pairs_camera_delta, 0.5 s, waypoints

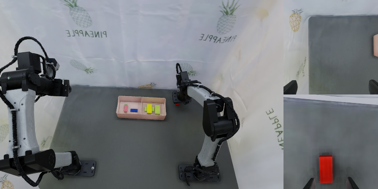R 227 36 1027, 1 29 96, 100 -4 0, 40. L -363 -24 735, 2 7 100, 100 4 -2, 93. Camera 926, 2 -52 -85

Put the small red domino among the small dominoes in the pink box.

R: position x=-6 y=-3 z=+0 rotation rx=-0.5 ry=-1.7 rz=+0.5 grip=+1 | L: position x=+0 y=+0 z=+0 rotation rx=+0.2 ry=-0.3 rz=+0.1 grip=+1
